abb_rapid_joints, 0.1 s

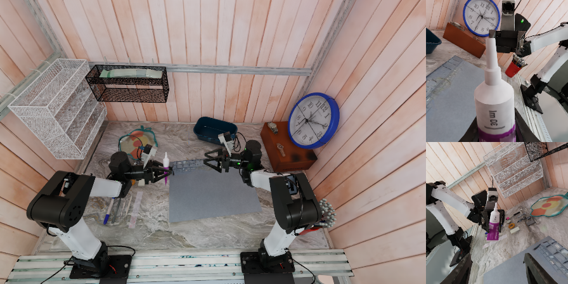R joints 11 98 45 52 -74 29, 336 -75 224, 9 100 -1, 86 -8 -50, 62. L joints -11 101 35 61 75 -29, 308 80 174, 8 -100 -3, -83 -8 56, 31. Camera -105 -59 853, 64 -5 -77, -3 -100 4
T_ROB_R: MoveAbsJ [11.0,98.1,44.8,52.0,-73.8,28.6], vmax, fine, tool0;
T_ROB_R: g_MoveTo 61.5;
T_ROB_L: MoveAbsJ [-10.6,101.1,35.4,61.2,74.8,-29.0], vmax, fine, tool0;
T_ROB_L: g_MoveTo 31.3;

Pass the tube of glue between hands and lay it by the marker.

T_ROB_R: MoveAbsJ [-3.2,86.5,39.6,31.7,-78.4,15.2], vmax, fine, tool0;
T_ROB_R: g_MoveTo 61.8;
T_ROB_L: MoveAbsJ [-0.4,79.8,28.3,26.8,73.0,-8.6], vmax, fine, tool0;
T_ROB_L: g_MoveTo 24.6;
